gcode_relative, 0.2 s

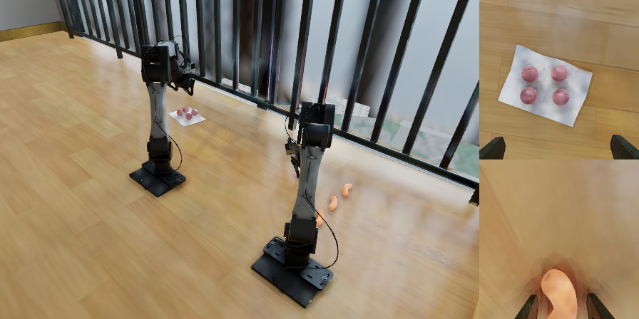R 363 -100 15, -2 -1 -100, 96 -27 -1, 44. L 351 582 160, 39 5 -92, 15 -99 0, 92. Camera -545 -564 788, 61 54 -58, 67 -75 1

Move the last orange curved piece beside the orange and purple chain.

T1 G91 G1 X-0.5 Y0.6 Z-0.7 A0.1 B0.2 C0.1 S39.3
T2 G91 G1 X0.0 Y0.0 Z0.0 A0.0 B0.0 C0.0 S92.2
